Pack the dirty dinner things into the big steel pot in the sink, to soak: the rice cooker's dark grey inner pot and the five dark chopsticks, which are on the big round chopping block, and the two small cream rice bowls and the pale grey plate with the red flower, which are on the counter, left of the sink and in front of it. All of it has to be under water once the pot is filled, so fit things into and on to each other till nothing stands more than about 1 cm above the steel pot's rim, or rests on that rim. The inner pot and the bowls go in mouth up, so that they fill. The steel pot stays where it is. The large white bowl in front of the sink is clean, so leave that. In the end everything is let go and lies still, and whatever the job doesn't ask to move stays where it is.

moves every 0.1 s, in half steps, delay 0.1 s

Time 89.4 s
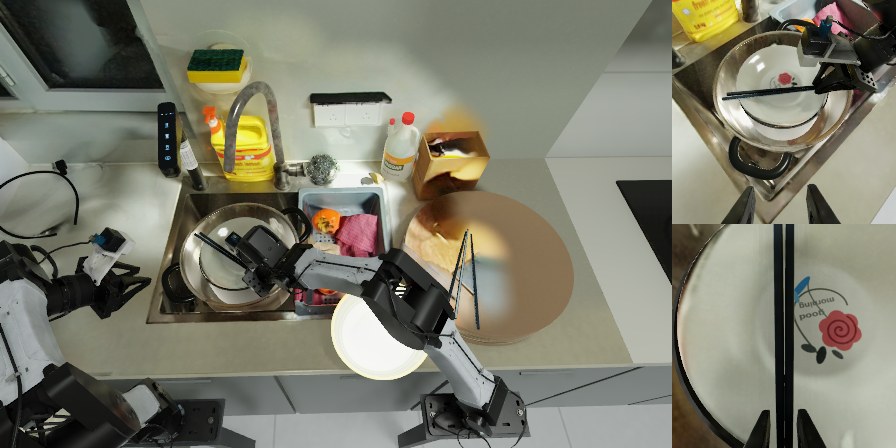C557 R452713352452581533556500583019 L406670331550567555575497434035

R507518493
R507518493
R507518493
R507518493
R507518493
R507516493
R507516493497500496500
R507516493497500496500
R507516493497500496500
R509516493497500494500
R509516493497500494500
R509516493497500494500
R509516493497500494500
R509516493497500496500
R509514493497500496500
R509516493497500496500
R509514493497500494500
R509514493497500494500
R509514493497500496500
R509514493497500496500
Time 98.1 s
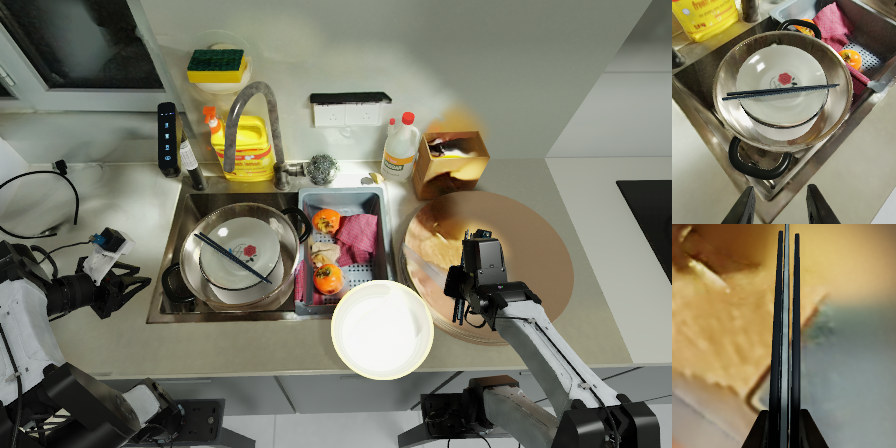C557 R573698343514583554597501474019 L406670331550567555575497434035

R509508493497504496484
R509508493496504497484
R509508493496506497484
R509490491497504496490
R507472491497504496490
R509448491497504496490
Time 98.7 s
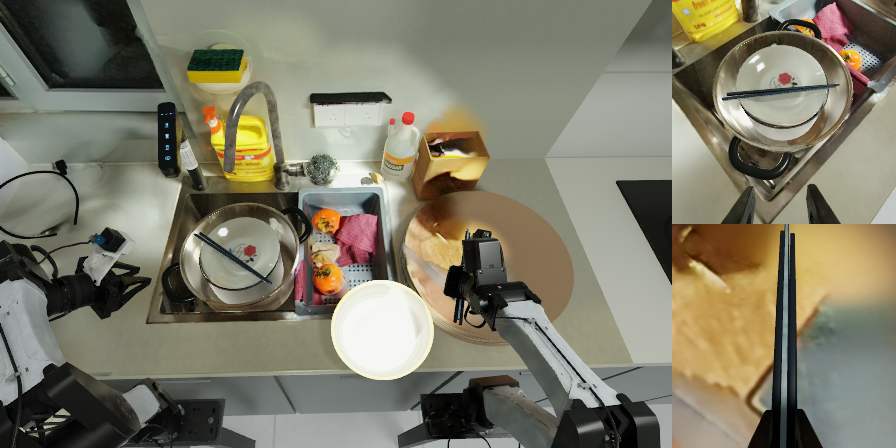C557 R573698343514584553597500474016 L406670331550567555575497434035

R507426495
R506422499504504499490
R506430497504504499490
R507458493
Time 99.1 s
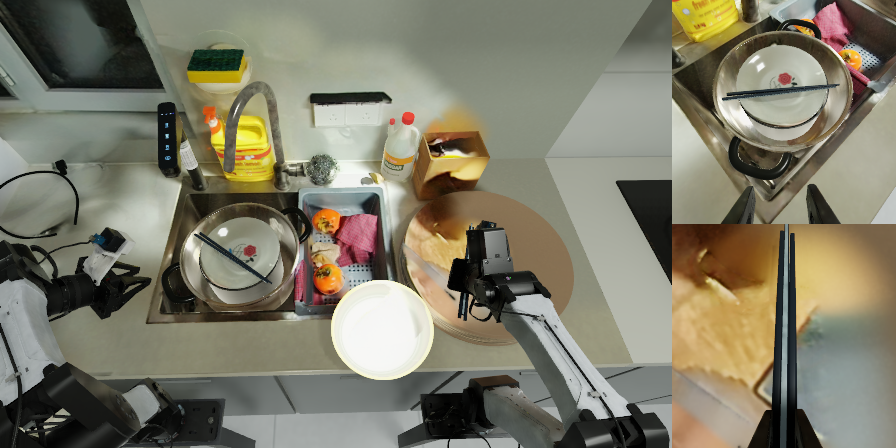C557 R573690343514584552597500474016 L406670331550567555575497434035

R507474493
R507482495
R506480499504504499490
R506478503506504499490
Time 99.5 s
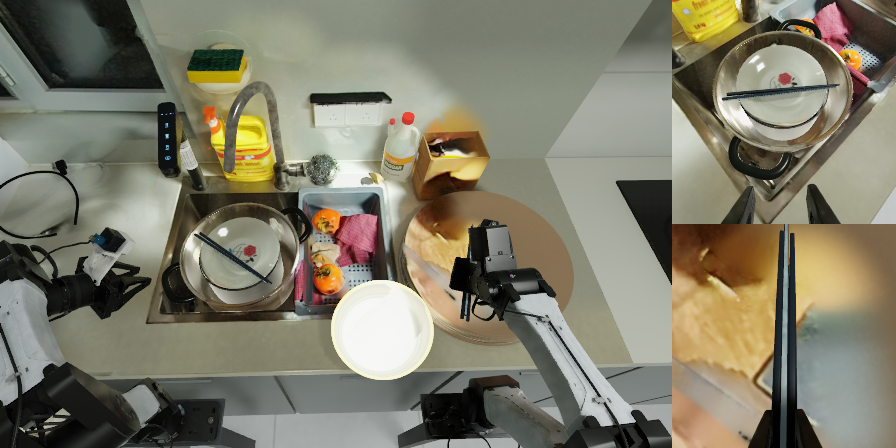C557 R573688341514585550597499474016 L406670331550567555575497434035

R505476505506504499490
R505476507508504499490
R505476507508504499490
R505476507508504499490
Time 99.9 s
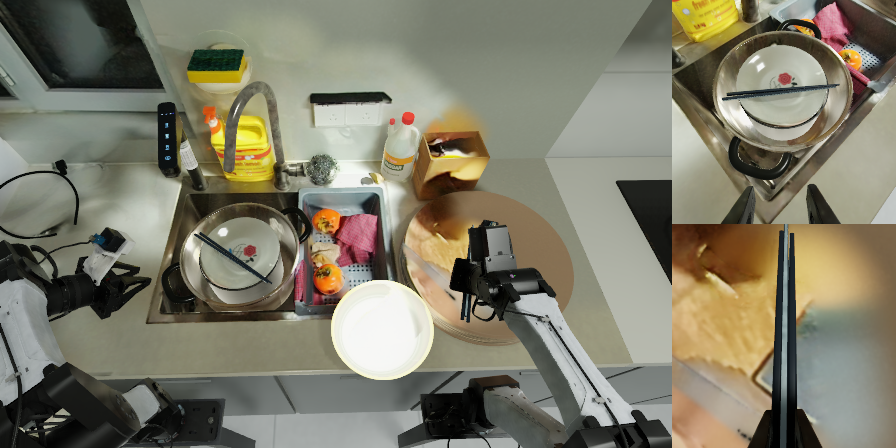C557 R573688341515586550597499474016 L406670331550567555575497434035

R505476507508504499490
R505476507508504499490
R505476507508504499490
R505476507508504499490
R505476507508504499490
R505482505506504499490
R504492503
hold
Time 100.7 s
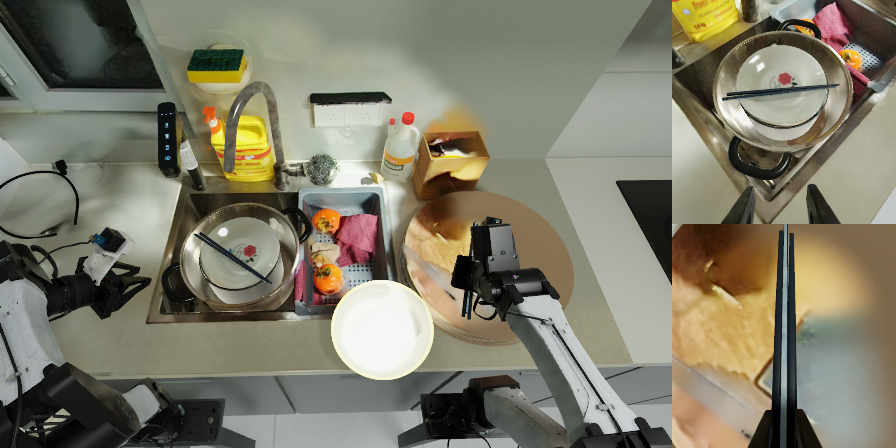C557 R573686342515584552596500473016 L406670331550567555575497434035

hold
hold
R475498505500490498490
R448498511502478498490
R401496519504456499490
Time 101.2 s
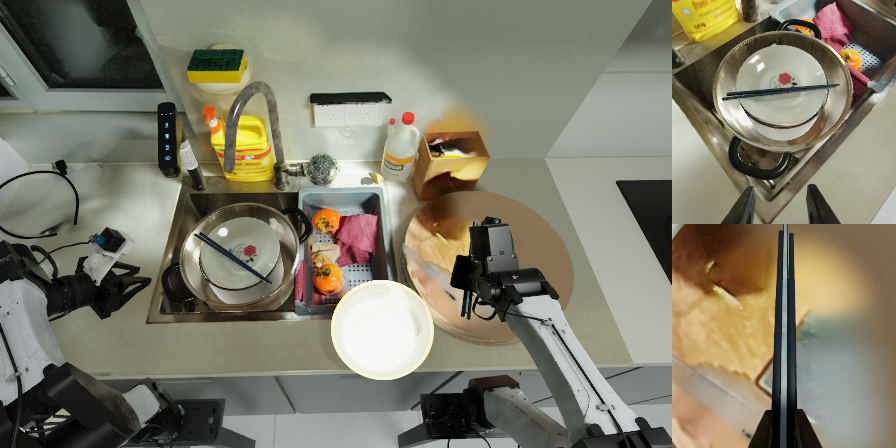C557 R572685342514584553597499475016 L406670331550567555575497434035

R371498528504444501490
R346496536506432501490
R333492543508426501490
R325492544510424503490
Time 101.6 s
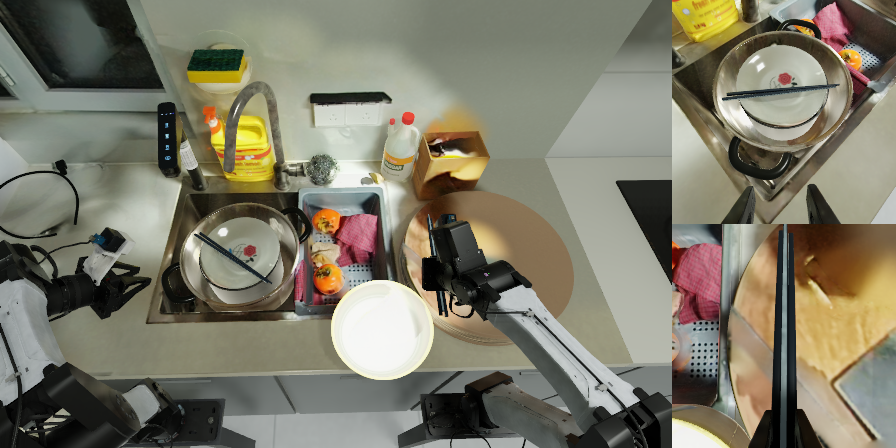C557 R552686344499584555600498504016 L406670331550567555575497434035

R319492545511422506490
R315494542509426507490
R313496540509430507490
R311502538509438507490
